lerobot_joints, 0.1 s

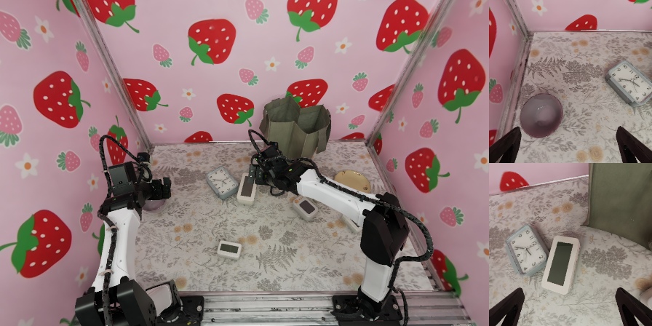R joints 43 107 91 -34 18 40, 399 -2 190, 65 19 -73, 3 -97 -23, 95. L joints 18 68 58 -33 13 12, 339 377 229, 76 0 -65, 0 -100 0, 95. Camera -135 56 886, 65 2 -76, 0 -100 -2
{"right_j1.pos": 43.2, "right_j2.pos": 107.1, "right_j3.pos": 91.3, "right_j4.pos": -34.4, "right_j5.pos": 17.7, "right_j6.pos": 39.7, "right_grip.pos": 100, "left_j1.pos": 17.5, "left_j2.pos": 67.6, "left_j3.pos": 57.8, "left_j4.pos": -32.6, "left_j5.pos": 12.9, "left_j6.pos": 12.3, "left_grip.pos": 100}

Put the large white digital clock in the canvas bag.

{"right_j1.pos": 47.2, "right_j2.pos": 112.9, "right_j3.pos": 97.6, "right_j4.pos": -41.5, "right_j5.pos": 22.8, "right_j6.pos": 47.7, "right_grip.pos": 100, "left_j1.pos": 17.5, "left_j2.pos": 67.6, "left_j3.pos": 57.8, "left_j4.pos": -32.6, "left_j5.pos": 12.9, "left_j6.pos": 12.3, "left_grip.pos": 100}
